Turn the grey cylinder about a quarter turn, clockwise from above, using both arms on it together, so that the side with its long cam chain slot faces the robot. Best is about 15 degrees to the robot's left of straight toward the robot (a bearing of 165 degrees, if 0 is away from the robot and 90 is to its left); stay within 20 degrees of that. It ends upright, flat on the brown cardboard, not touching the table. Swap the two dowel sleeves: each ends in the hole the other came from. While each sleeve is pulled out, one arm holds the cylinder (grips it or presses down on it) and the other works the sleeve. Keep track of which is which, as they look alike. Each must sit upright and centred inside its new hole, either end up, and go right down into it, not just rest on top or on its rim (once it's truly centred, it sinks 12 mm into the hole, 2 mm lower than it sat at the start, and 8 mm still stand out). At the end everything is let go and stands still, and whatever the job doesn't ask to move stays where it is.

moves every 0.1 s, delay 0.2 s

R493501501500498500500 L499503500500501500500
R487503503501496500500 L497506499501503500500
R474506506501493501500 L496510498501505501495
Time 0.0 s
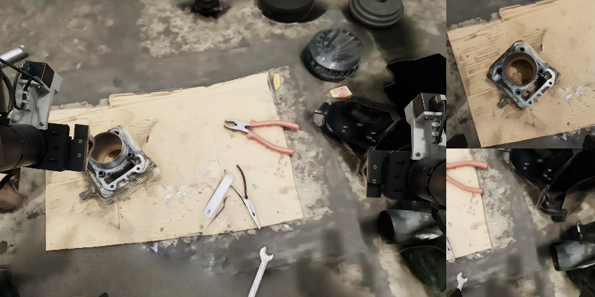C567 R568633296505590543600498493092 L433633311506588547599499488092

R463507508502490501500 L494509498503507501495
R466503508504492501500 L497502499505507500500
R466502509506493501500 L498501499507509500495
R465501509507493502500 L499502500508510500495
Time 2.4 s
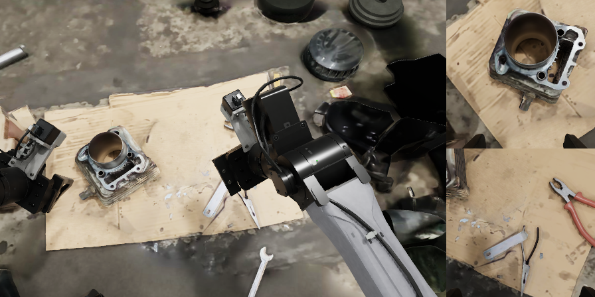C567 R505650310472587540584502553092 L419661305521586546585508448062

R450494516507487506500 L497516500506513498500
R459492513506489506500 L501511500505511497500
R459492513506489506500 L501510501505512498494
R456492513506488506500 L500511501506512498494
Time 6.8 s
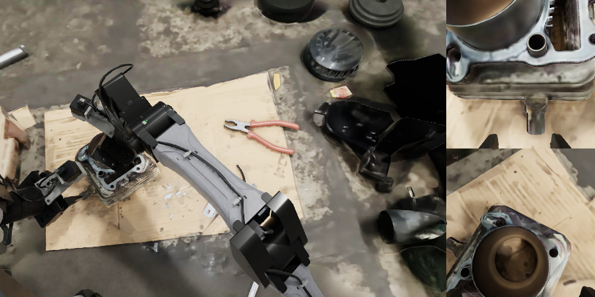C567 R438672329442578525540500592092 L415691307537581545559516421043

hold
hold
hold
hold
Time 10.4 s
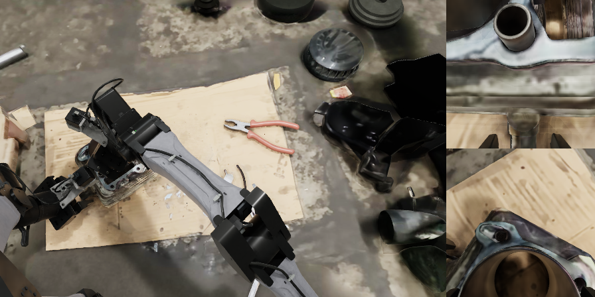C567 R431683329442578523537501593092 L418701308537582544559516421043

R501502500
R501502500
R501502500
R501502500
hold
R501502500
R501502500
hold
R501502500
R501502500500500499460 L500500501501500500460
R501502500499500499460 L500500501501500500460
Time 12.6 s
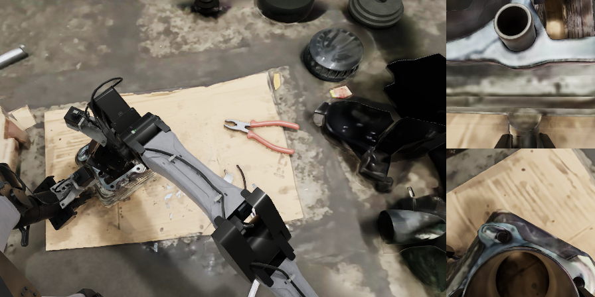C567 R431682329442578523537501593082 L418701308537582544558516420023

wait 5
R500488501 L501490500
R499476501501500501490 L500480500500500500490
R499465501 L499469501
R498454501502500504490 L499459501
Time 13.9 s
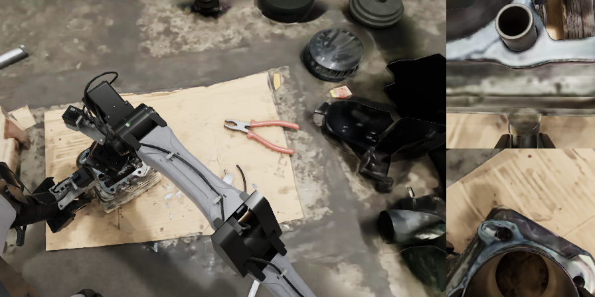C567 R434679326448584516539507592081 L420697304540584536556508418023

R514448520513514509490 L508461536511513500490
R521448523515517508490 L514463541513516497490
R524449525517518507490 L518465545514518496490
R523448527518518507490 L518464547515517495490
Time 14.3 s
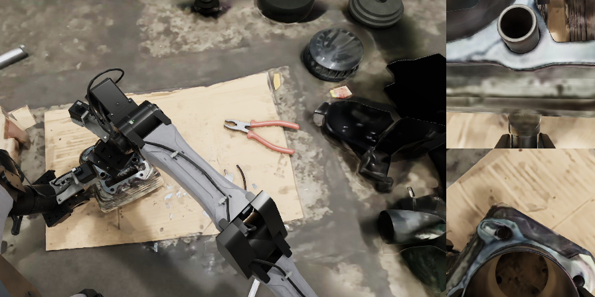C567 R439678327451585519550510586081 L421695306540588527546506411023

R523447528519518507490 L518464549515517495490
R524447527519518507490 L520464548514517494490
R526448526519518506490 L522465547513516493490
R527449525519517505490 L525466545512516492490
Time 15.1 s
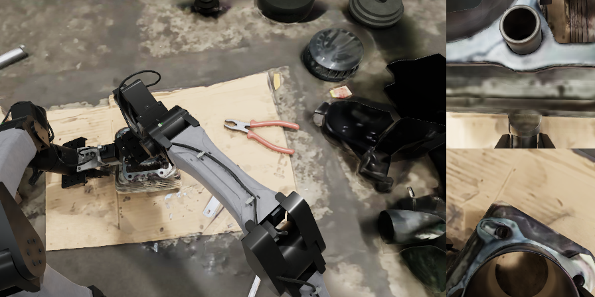C567 R456677334464585538580507560081 L432695322548587511507508401023

R531452520517517502490 L532466539509516490490
R532453518516516501490 L534467538508515490490
R530453516516515501490 L533467534507514490490
R528454514516513501490 L532467531506512490490
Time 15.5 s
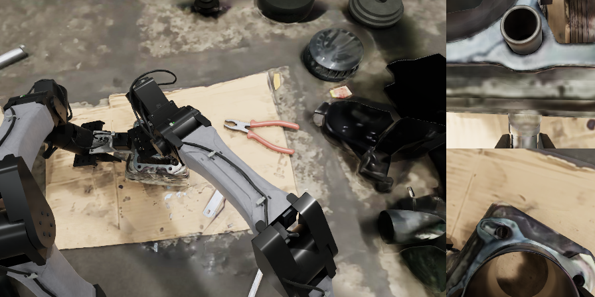C567 R465677338473585546590505543081 L439694331550587503488510401023

R523457512515511501490 L528469526505510490490
R519459510515508500490 L524471522505507490490
R514462508515505500490 L521474517504504490490
R511464506514503500490 L519476513504503490490
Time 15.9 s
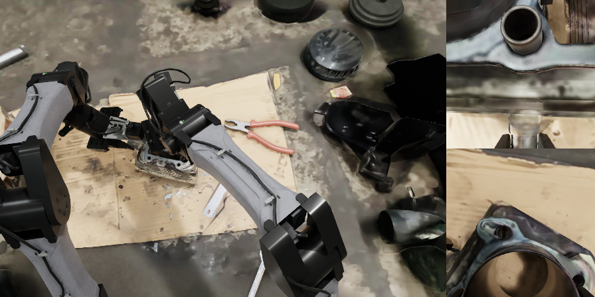C567 R472677340482584550596503529081 L446695338551586496473511404023

R509467506514501500490 L516479511503501491490
R508468507515500500490 L514480511504500491490
R506470507515499500490 L513482511504499491490
R506471508515499500490 L512483512505498491490
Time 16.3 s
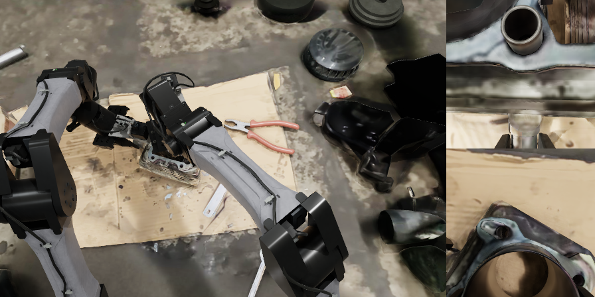C567 R473680340484585550597503525081 L448698338551586492469510405023

R505473508515498500490 L512485512505497491490
R505477507514498499490 L512488511505497491490
R506482507513498499490 L512492510504497491490
R506486507512498498490 L512495510504497491490
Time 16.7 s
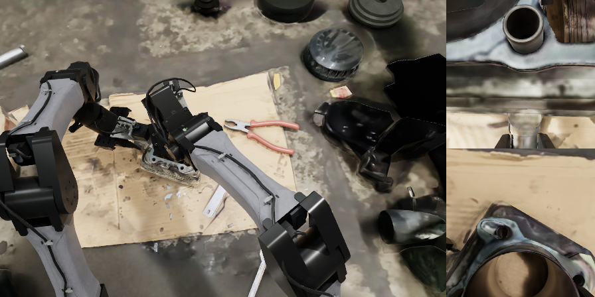C567 R474681340484583553597503525081 L448699339551586493468511406023

R506489506511498498490 L512498510504497491490
R505492505509498498490 L512500510504497491490
R505495504508498498490 L512501510504497492490
R506497504507498499490 L512503509503497492490
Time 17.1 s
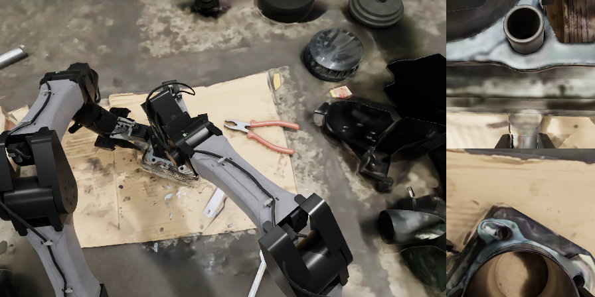C567 R473682340484582556597502525081 L447700339552585493469511406023

R506500503506498499490 L512504509503498492490
R507502503505498499490 L513505510503498493490
R507503503504498499490 L512505510503498493490
R507503503504498499490 L513505510503498493490
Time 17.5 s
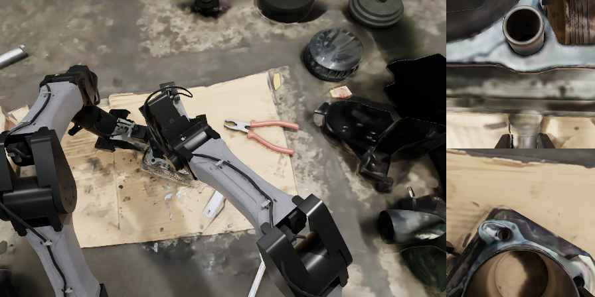C567 R473682340485580558597500526081 L447701339552585494470511405023

R508503503503498500490 L513504510503498493490
R508503503503498500490 L513504510503498493490
R508503503503498500490 L513504510503498493490
R508503503503498500490 L513504510503498493490
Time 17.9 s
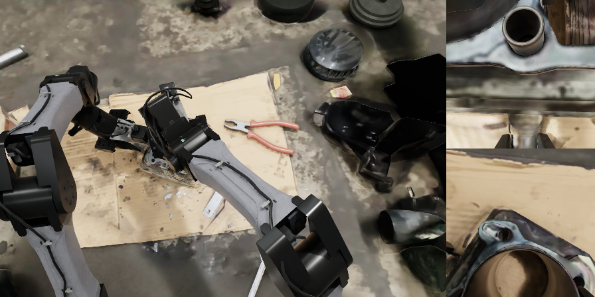C567 R473682340485580558597500526081 L447701339553585494470511405023

R508503503502498500490 L513504510503498493490
R508503503502498499490 L513504510503498493490
R508503503502498499490 L513504510503498493490
R507503503 L513504510503498493490
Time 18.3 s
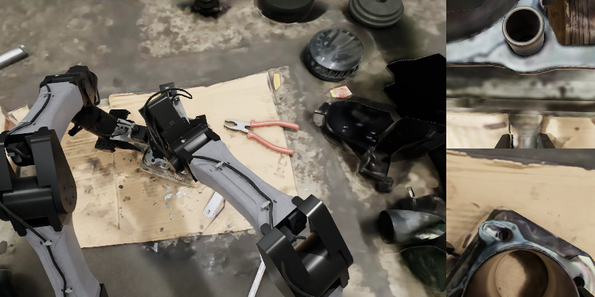C567 R473682340485579559597500526081 L447701339553585494470511405023

R507503503 L513504510503498493490
R507502503 L513504510503498493490
R507503503 L513504510503498493490
R508503503 L513504510503498493490
R504502501502498499514 L506503505502499497490
R501500500501498499511 L499501500500500501490
R502497499501498499510
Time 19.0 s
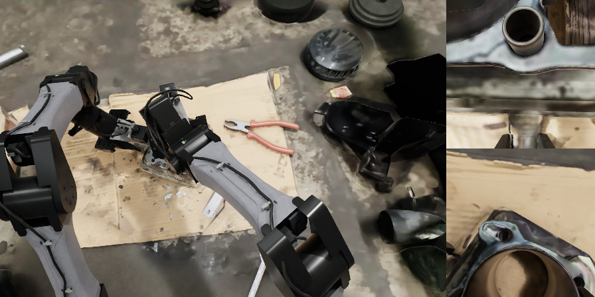C567 R473682340484579559597500526081 L447701339553585494470511405023

R498492496 L499502501
R499483493 L499502501
R500474490 L499502501
R503470484497500500500 L499502501
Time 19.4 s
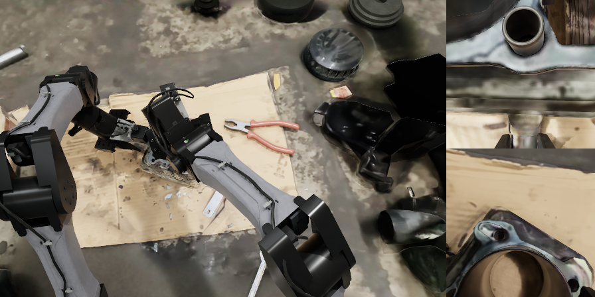C567 R474682340485579559596497528091 L447701339553585494470511405023

R505467480495499500500 L499502501
R508474476491497498500 L499502501
R509484474488495497500 L499502501
R507494476487495497500 L499502501
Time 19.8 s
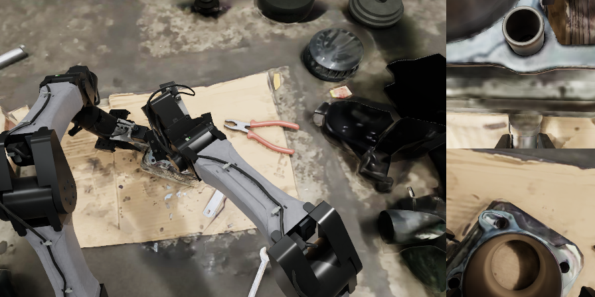C567 R476676336485582555595496531091 L447701339553585494470511405023

R506500478487496497478 L499502501
R505501480489496498478
R503501483490497499489
R502501485491497500500
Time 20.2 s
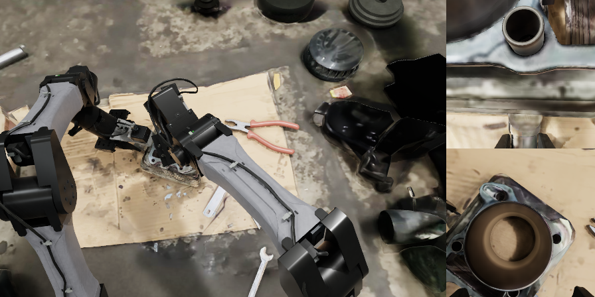C567 R479675330487588545593495536070 L447701339553585494470511405023

R501499487492498500500
R498498491494499501500
R498498491494499501463
R499500491494499501463
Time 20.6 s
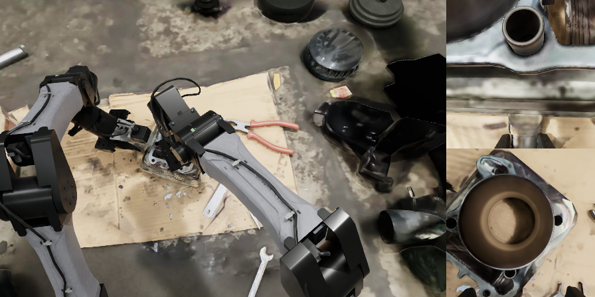C567 R481676327488592538592496540070 L447701339553585494470511405023

R499502492494500501481
R498501494495500501500
R496500495497501501500
R495500497497501502500
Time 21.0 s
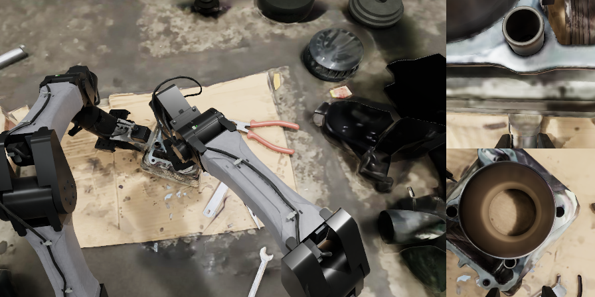C567 R482676325488593534591496541034 L447701339553585494470511405023

R495501497498501502500
R495501497498501502500
R496502498
R496501499
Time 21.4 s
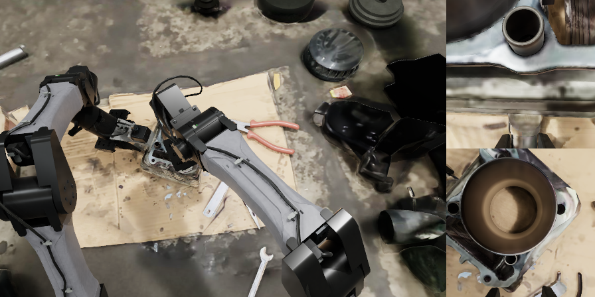C567 R481676325487593534591497542034 L447701339553585494470511405023

R497502499
R498503499
R499505498
R499505499
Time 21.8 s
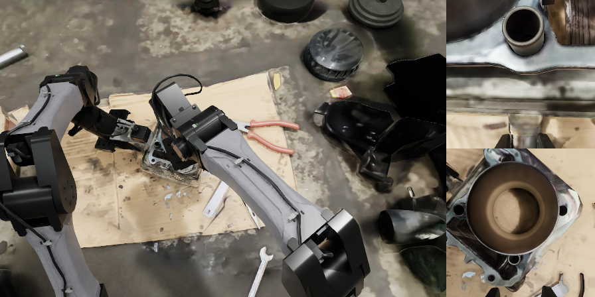C567 R481675325486593534591499541034 L447701339553585494470511405023

R500505499
R500505500
R500504500
R500503500
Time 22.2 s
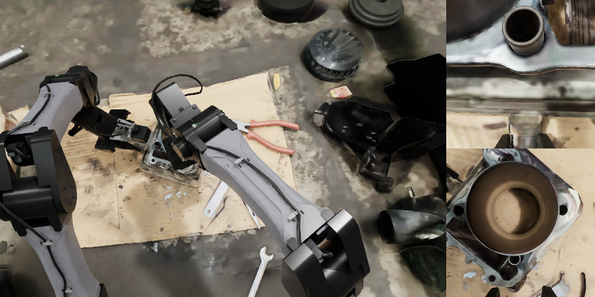C567 R481675325486593533591499541034 L447701339553585494470511405023

hold
hold
hold
R497504503
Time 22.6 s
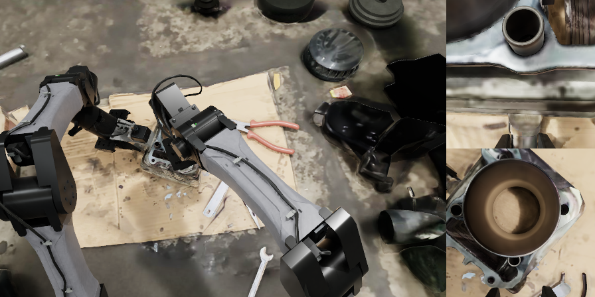C567 R481676325487594533591499541034 L447701339553585494470511405023

R494508506
R491512509501501500500
R489511512
R489505512503501502500
R489502511504500504500
R490501510505500504500
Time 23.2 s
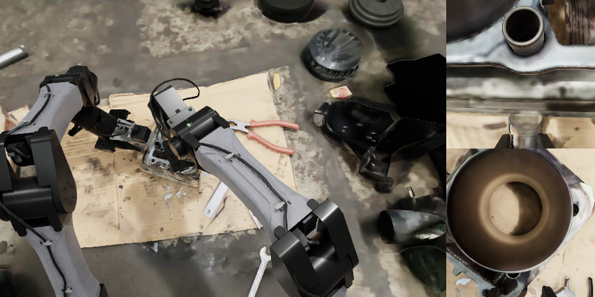C567 R480682326490595529592498540034 L447701339553585494470511405023

R491503509505500504500
R493504507504500503500
R495508504503500502500
R497510502
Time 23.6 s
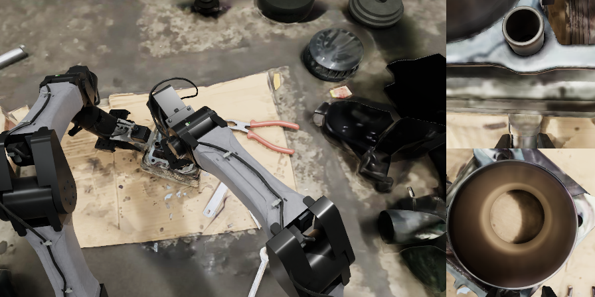C567 R479683328488594532592499540034 L447701339553585494470511405023

R498512501501500501500
R497509501
R496505503
R497505503
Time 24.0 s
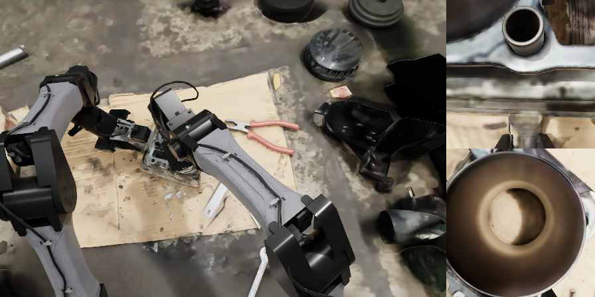C567 R479685327488594531592499540034 L447701339553585494470511405023

R497505502
R498505502
R498505502
R498503502
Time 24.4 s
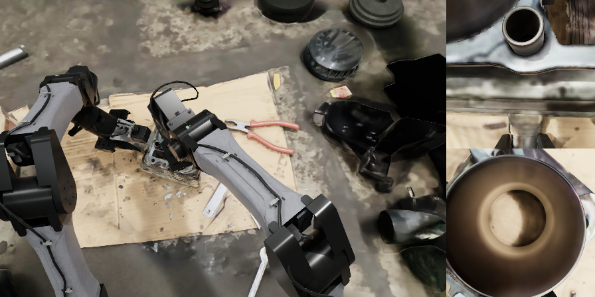C567 R479685328488594532592499540034 L447701339553585494470511405023

R498501502
R498500501
hold
hold
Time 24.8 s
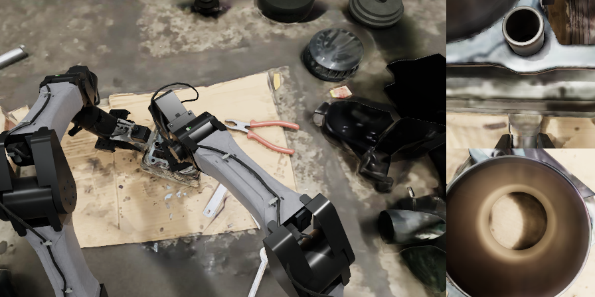C567 R478686328487594533592499540034 L447701339553585494470511405023

hold
R500500499500500499492
R500500499500500499492
R500500499500500499484
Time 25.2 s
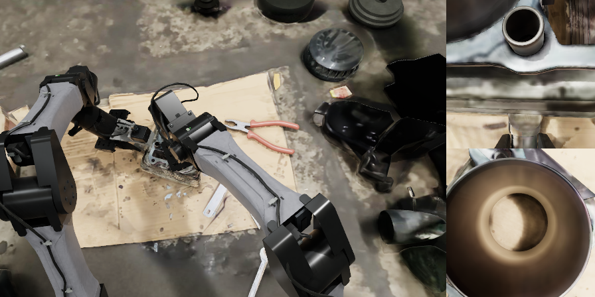C567 R478686328487594533592499540030 L447701339553585494470511405023

R500500499500500500484
R500500499500500500487
R502500501500500499490
R501500501500500499491
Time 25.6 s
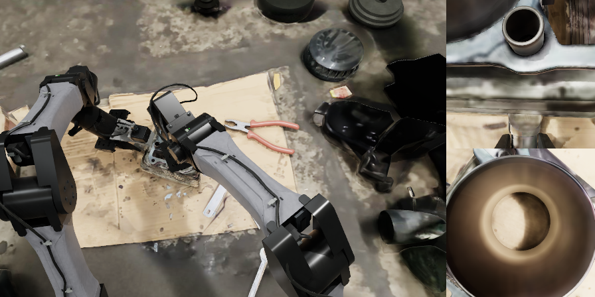C567 R478686328486594533592499540012 L447701339553585494470512405023

R501500501500500499495
R501500501500500499495
R501500501500500499495
hold
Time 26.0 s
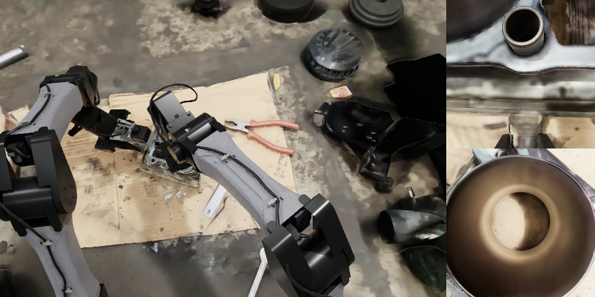C567 R478686328486594533592499540012 L447701339553585494470512405023

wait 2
R500496501501500500490
R500492502
R499487503502500501490
R498481504503500502490
R497475505504500502490
